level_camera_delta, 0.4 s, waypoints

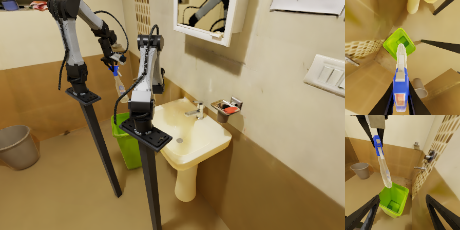R -181 482 997, -61 21 77, 76 -13 64, 92. L -382 431 1072, 9 99 7, -34 10 -93, 25. Camera 638, 0 60 80, 100 0 0

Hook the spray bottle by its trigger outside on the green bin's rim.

R500501500499501500501 L460550500496483503475
